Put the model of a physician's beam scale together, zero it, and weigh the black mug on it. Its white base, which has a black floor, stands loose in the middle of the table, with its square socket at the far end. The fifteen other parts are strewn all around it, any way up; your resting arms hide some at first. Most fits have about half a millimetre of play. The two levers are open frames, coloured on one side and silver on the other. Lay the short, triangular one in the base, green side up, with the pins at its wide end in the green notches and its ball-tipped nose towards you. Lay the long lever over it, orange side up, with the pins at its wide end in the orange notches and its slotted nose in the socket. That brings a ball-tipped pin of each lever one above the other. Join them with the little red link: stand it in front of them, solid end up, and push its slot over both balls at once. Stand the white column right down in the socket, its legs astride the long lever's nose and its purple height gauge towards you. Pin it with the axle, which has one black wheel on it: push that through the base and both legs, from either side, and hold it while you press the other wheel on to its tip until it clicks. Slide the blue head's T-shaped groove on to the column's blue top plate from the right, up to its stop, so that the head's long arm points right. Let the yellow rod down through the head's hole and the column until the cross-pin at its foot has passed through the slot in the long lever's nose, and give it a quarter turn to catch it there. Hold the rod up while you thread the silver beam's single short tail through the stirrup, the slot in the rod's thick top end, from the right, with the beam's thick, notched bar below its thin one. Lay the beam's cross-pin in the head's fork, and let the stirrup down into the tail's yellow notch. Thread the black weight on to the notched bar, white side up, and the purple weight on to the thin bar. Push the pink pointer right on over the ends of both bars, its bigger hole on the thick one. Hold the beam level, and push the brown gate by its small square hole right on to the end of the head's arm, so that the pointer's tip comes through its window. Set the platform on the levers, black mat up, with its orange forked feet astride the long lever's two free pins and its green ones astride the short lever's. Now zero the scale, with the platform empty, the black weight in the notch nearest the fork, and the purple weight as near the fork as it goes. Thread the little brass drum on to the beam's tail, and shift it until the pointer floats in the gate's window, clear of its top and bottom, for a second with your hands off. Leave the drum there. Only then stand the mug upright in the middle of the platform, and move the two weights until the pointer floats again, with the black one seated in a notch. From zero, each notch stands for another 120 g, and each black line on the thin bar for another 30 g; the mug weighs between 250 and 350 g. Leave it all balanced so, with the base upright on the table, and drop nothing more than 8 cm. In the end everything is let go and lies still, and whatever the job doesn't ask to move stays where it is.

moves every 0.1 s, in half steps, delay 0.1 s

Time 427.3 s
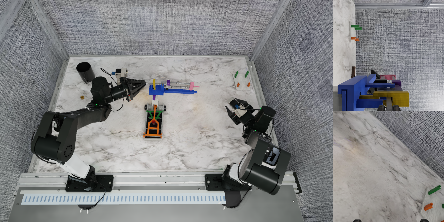C561 R583698374461535585573455552052 L480679386591501542500400503008

R585572462443578544494
R588562460447580544493
R593550459452584540500
R592536455461584535500
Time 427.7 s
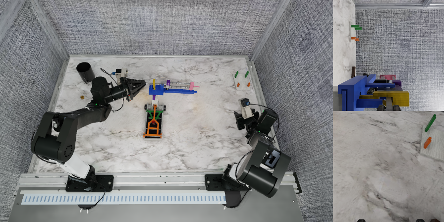C561 R596708370483554583595486528044 L480679386591501542500400503008

R585534447466584532500
R571526447474572526500
R558516453480562520500
R538502471490542511500
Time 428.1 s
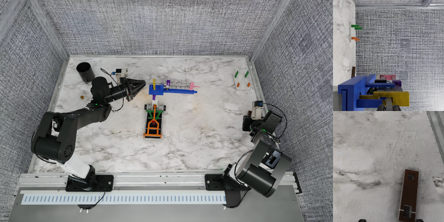C561 R609714364504568574600503491044 L480679386591501542500400503008

R522492486496524505500
R511488495502512499500
R510484501503506498500
R508482502505504497500
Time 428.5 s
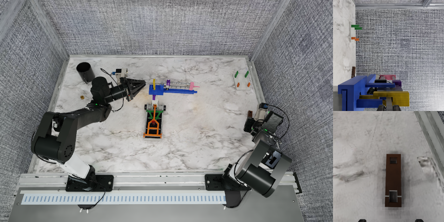C561 R612716361510572569597507478044 L480679386591501542500400503008

R507482503504504495500
R505484504504502495500
R503490505
R502496503
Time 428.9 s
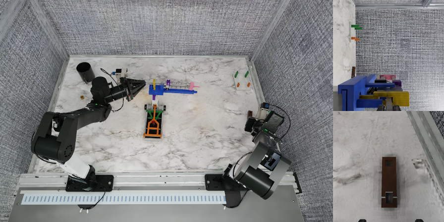C561 R613714361512571570597506476044 L480679386591501542500400503008

hold
hold
R505514523497500499500
R512526540
R511526538
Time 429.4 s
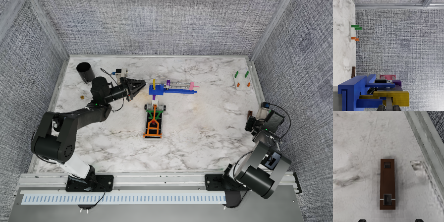C561 R613715362513571569597506476044 L480679386591501542500400503008

R509526532497500499500
R509522532
R506524532500500500500
R504528524498500501500
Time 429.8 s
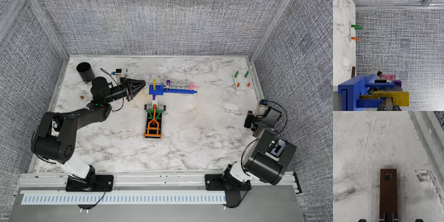C561 R614719367512573567597506476044 L480679386591501542500400503008

R501518513
R502510511
R500506507
R499506506
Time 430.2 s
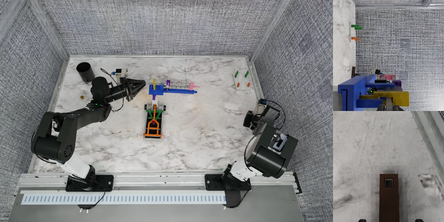C561 R615721369512573567597506476044 L480679386591501542500400503008

R501512509
R503516515
R504516517502498499500
R503514515
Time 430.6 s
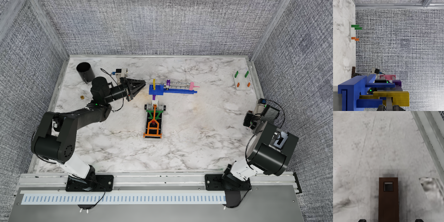C561 R615723370512573567597506476044 L480679386591501542500400503008

R501516513502500499500
R500518512
R498518508
R500510507
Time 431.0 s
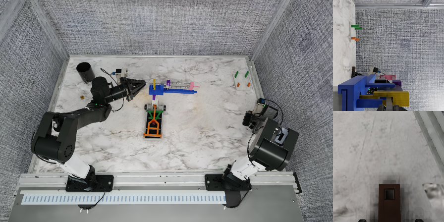C561 R616725372512573567597506476044 L480679386591501542500400503008

R500506504
R499504503
R498506501
R498508501
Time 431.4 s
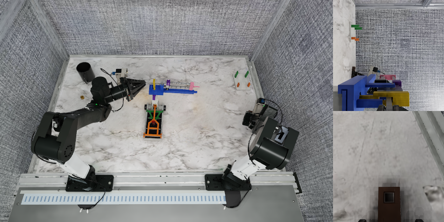C561 R616725372513573568597506476044 L480679386591501542500400503008

R498508501
R498506501
hold
hold
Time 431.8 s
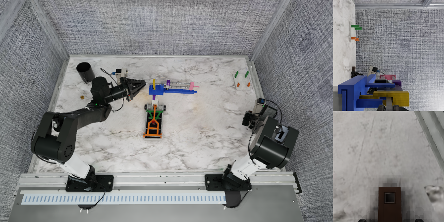C561 R616726372512573567597506476044 L480679386591501542500400503008

hold
R499502498498498501460
R499502498498498501460
R499502498498498501479
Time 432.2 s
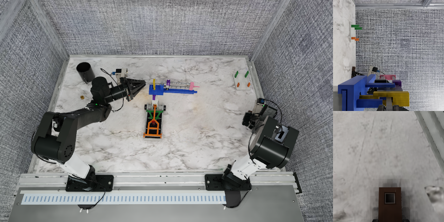C561 R616726373512573567597506476020 L480679386591501542500400503008

R499502498498500501482
R499502498498500501482
R499502498498500501482
hold
hold
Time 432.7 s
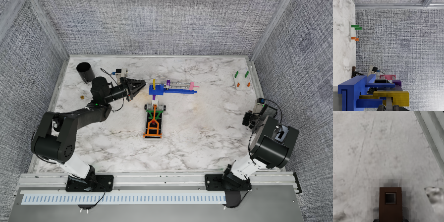C561 R616726373512573567597506476019 L480679386591501542500400503008

hold
hold
R489482498496502512490 L500502500
R478464495494506523490
R455452512494514547490
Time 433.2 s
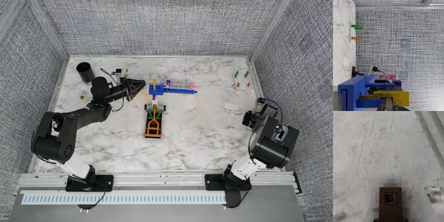C561 R616725373511574566597508475019 L480679386591501542500400503008

R436444530495522565490 L500504500
R418446539490528580490 L500504500
R405454533482532590490 L500506500
R398462518473536594490 L500506500
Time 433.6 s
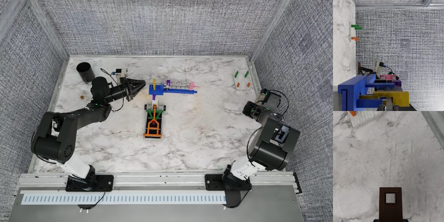C561 R610714381497575566589532467019 L480679386591501542500400503008

R392468506463540598490 L500508500
R391462497456542595490 L500508500
R391452494453544592490 L500508500
R390446485448544589490 L500510500
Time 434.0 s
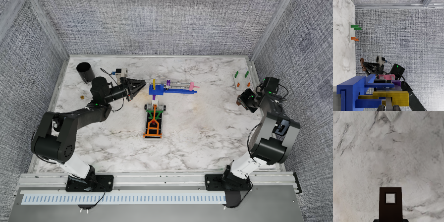C561 R598706387475577559562559449019 L480679386591501542500400502008

R392440480444544586490 L500510500
R392436472437544583490 L500510500
R394432468434544578490 L500510500
R396434465429544574490 L500510500
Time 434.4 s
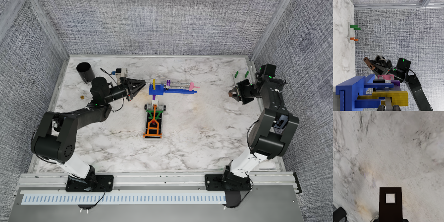C561 R584696389457575549526563427019 L480679386591501542500400502008

R397440459425544572490 L500508500
R401448457422542567490
R404456455420540564490
R412462457425530553490
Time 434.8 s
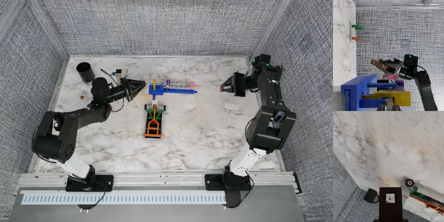C561 R570686387442572538493542410019 L480680386591501542500400502008

R419466459432522546490
R431474463449508531490
R437482465462496522490
R443490470474486515490
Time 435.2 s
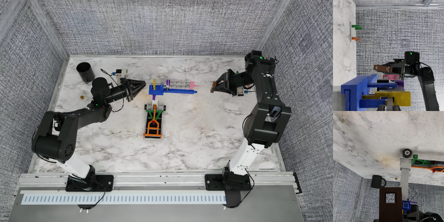C561 R559682384432569525481516403019 L480680386591501542500400502008

R447494477480480510490
R463498479485484507490
R479498478490490507490
R490498478490496507490
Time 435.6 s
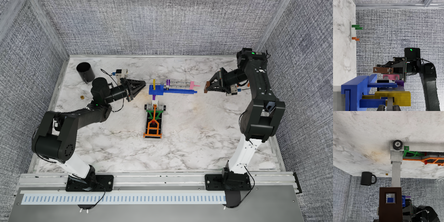C561 R552682384429568515488509401019 L480680386591501542500400502008

R494496480492498505490
R493496481492498505490
R494496483492498505490
R495496484493498504490
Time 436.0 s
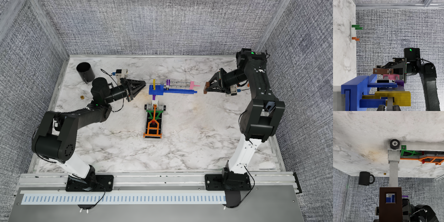C561 R552682383428568513489508401019 L480680386591501542500400502008

R498498489495498503490
R498500494
hold
hold
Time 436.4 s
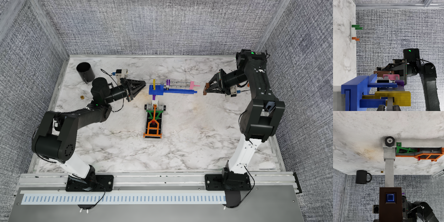C561 R551681381427567511490505401019 L480680386591501542500400502008

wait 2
R492502503
R486502504498502501490
R487502506
R484500505
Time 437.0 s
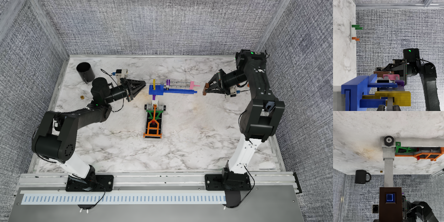C561 R551681381427567510490505401019 L480680386591501542500400502008

R483500504
R483502504
R485502503
R489500502
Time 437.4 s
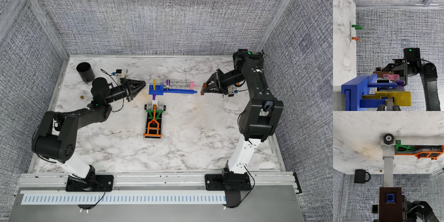C561 R548681381426567510490504401019 L480680386591501542500400502008

R492498503
R494496502
R493496500
R493496500
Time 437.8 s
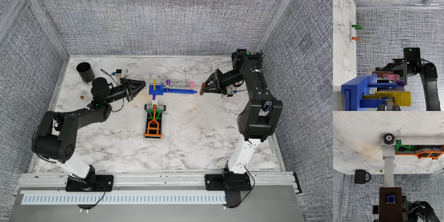C561 R548682381426567510490504401019 L480680386591501542500400502008

R493496500
R493496500
R494496499
R494496499
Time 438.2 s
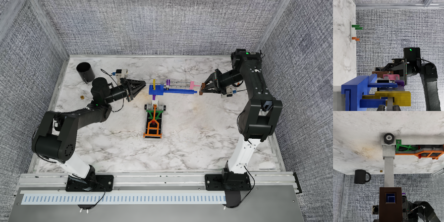C561 R547682381426567510490503401020 L480680386591501542500400502008

R494494499
R494494499
R496492498
R499490498
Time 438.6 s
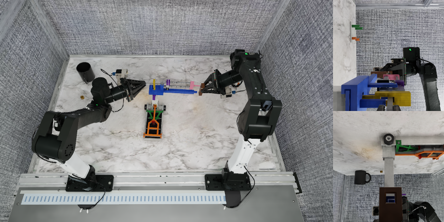C561 R546683381426567509489502401020 L480680386591501542500400502008

R499488498
R500492500
hold
hold
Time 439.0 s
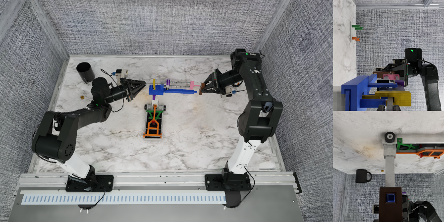C561 R546681381426567511489504401020 L480680386591501542500400502008

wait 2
R500502500
R497502499
hold
R497502499
R497502499
hold
R497502499
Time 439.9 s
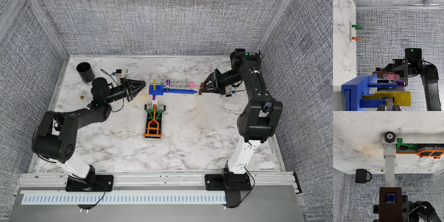C561 R546681381426567511489504401020 L480680386591501542500400502008

R496500498
R496500498
R497498499
R497496499
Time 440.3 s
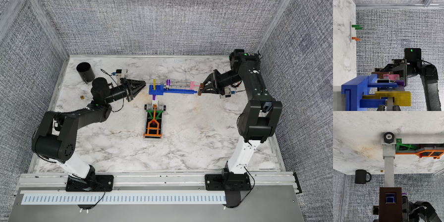C561 R545682381426567511489503401020 L480680386591501542500400502008

R497496499
R497496499
R497496499
hold
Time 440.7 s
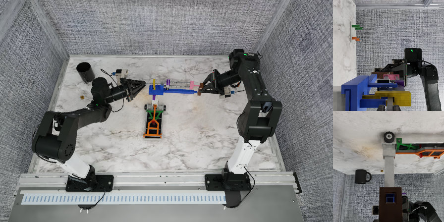C561 R545682381426567511489504401020 L480680386591501542500400502008

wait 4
R500498500
hold
hold
R498498501
hold
R496498500
hold
hold
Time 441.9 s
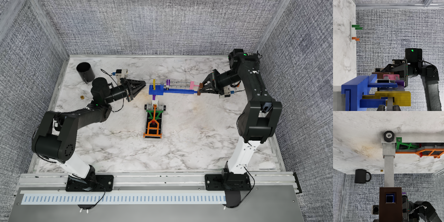C561 R544682381426567511489504401020 L480680386591501542500400502008

R497498502
hold
R497498502
hold
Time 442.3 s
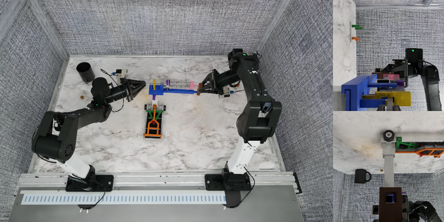C561 R544681381426567511489504401020 L480680386591501542500400502008

R497500502
hold
R496500500
hold
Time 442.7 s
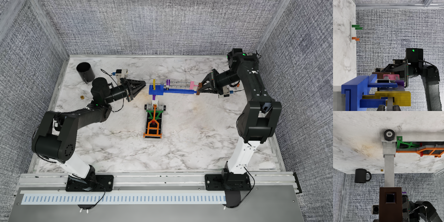C561 R543681381426567511489504401020 L480680386591501542500400502008

R497500499
R496502500
R496502500
R496502500
